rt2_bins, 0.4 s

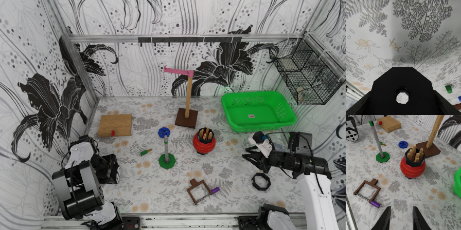R 210 -226 240, 50 65 -57, 79 -62 -1, 32. L 202 340 67, 0 -36 -93, 100 -1 0, 76. Camera -143 68 919, 63 0 -78, -1 -100 0

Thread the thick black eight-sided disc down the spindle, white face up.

0 128 128 128 128 128 128 165 126 128 119 126 129 129 74
